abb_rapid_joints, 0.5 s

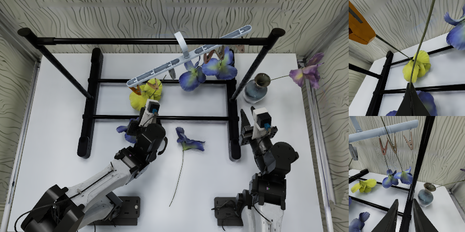R joints -11 29 19 1 -24 -7, 275 -214 241, 96 23 -14, 24 -97 5, 30. L joints -41 71 25 13 -46 2, 314 121 144, 91 17 -37, -1 -91 -42, 1. Camera 1 -5 974, 33 2 -94, 1 -100 -2
T_ROB_R: MoveAbsJ [-11.4,28.6,18.8,1.1,-24.3,-6.9], vmax, fine, tool0;
T_ROB_R: g_MoveTo 29.9;
T_ROB_L: MoveAbsJ [-41.0,70.7,25.2,12.7,-46.3,1.9], vmax, fine, tool0;
T_ROB_L: g_MoveTo 0.6;

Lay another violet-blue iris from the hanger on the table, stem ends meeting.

T_ROB_R: g_MoveTo 30.6;
T_ROB_L: MoveAbsJ [-41.9,70.5,34.6,-15.3,-42.2,24.5], vmax, fine, tool0;
T_ROB_L: g_MoveTo 0.0;
